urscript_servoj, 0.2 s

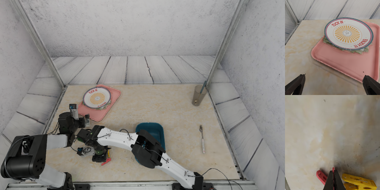R joints 70 143 124 -69 -8 -21, 154 165 20, -10 9 -99, 99 0 -10, 4. L joints 3 88 26 34 0 1, 390 326 89, 89 5 -45, 4 -100 -2, 93. Camera -153 -57 875, 67 0 -74, -1 -100 0
servoj([1.2161, 2.4928, 2.1672, -1.2066, -0.1330, -0.3649]) # right
rq_move(245) # right
servoj([0.0535, 1.5321, 0.4555, 0.5926, 0.0007, 0.0238]) # left
rq_move(2) # left

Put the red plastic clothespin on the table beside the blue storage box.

servoj([1.2189, 2.4885, 2.1669, -1.2067, -0.1377, -0.3642]) # right
rq_move(255) # right
rq_move(0) # left
